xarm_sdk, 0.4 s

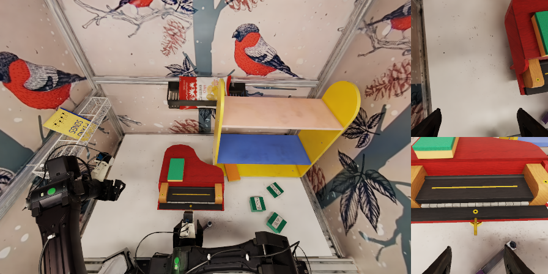R 142 68 147, 85 -1 -53, -2 -100 -1, 59. L 236 356 283, 55 -10 -83, -17 -99 1, 85. Camera -50 21 875, 67 -1 -75, 0 -100 2
right.set_servo_cartesian([142.0, 68.0, 146.6, -179.2, -58.3, -1.8])
right.set_gripper_position(531)
left.set_servo_cartesian([236.4, 356.4, 283.4, 179.5, -34.3, -9.3])
left.set_gripper_position(767)

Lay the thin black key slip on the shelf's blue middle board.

right.set_servo_cartesian([141.6, 70.9, 144.4, -180.2, -59.9, -0.5])
right.set_gripper_position(528)
left.set_servo_cartesian([236.5, 356.5, 283.6, 179.5, -34.4, -9.3])
left.set_gripper_position(775)
